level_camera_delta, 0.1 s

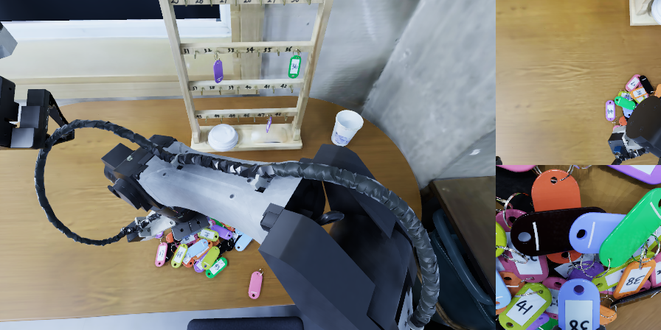R -103 501 208, 11 97 20, -41 -14 90, 21. L -274 238 209, 0 89 46, 100 0 2, 93. Camera 548, 1 83 56, 100 -1 0

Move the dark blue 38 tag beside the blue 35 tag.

R521490521484482508495 L500500500500500500501
